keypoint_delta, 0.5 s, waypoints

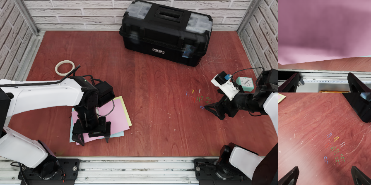R 287 602 349, -50 71 49, 68 -3 73, 93. L -160 671 211, 5 93 -36, 99 0 12, 84. Camera 707, 0 85 53, 100 0 0

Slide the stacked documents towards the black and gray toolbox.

R498502498508510504533517491 L500500500504500501496500499
